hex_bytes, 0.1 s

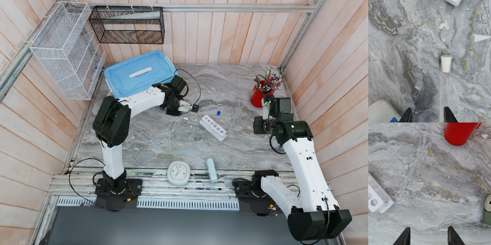R 306 693 411, 2 81 58, 100 0 -3, 39. L -37 804 562, 22 93 31, -20 35 -91, 32. Camera 880, -1 86 52, 100 1 0

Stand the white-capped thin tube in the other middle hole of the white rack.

80080080080080080093981C7D47F582082D7F5A43
